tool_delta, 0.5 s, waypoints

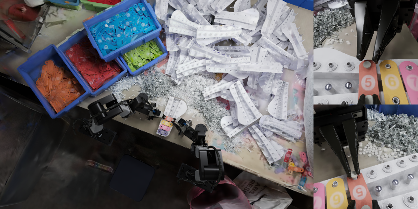R 99 1354 154, -74 33 59, 64 5 77, 18. L 40 1364 180, 88 34 -33, -37 7 -93, 9. Camera 1408, 0 98 18, 100 0 0

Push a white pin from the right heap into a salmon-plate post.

R517502495499500501501 L503499499500500500515
